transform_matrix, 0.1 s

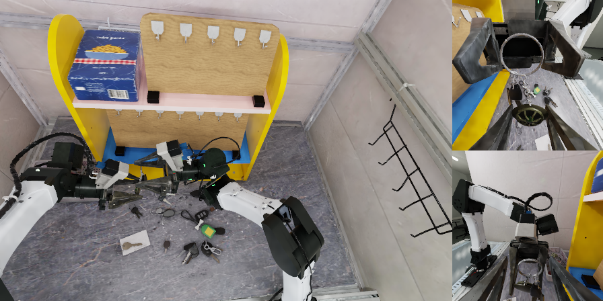R 321 114 302, -16 97 16, 99 17 -3, 63. L 311 127 235, 5 -96 -27, -100 -6 3, 46. Camera 1 2 861, 57 -16 -81, -9 -99 14
right matrix: 0.058 0.986 -0.159 0.321 -0.149 0.166 0.975 0.114 0.987 -0.033 0.156 0.302; gripper: 0.063
left matrix: 0.049 -0.997 0.050 0.311 -0.272 -0.062 -0.960 0.127 0.961 0.034 -0.274 0.235; gripper: 0.046

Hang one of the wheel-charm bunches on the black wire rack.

right matrix: 0.042 0.989 -0.143 0.322 -0.156 0.148 0.977 0.114 0.987 -0.019 0.161 0.304; gripper: 0.062
left matrix: 0.050 -0.998 0.050 0.311 -0.272 -0.062 -0.960 0.127 0.961 0.034 -0.274 0.235; gripper: 0.036
